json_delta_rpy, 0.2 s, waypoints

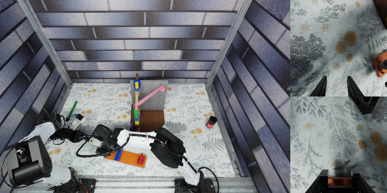R 180 191 57, 11 50 -86, 98 -22 -1, 58. L 254 309 60, 28 -52 -81, -50 -80 34, 35. Camera -122 -53 875, 64 0 -77, 0 -100 0

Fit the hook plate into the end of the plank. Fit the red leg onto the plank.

{"right": {"position": {"x": -2.2, "y": 0.6, "z": -4.1}, "rotation": {"roll": -0.2, "pitch": -0.4, "yaw": -0.4}, "grip": 0.18}, "left": {"position": {"x": -0.1, "y": 0.0, "z": -0.3}, "rotation": {"roll": 0.2, "pitch": -0.3, "yaw": -0.5}, "grip": 0.38}}
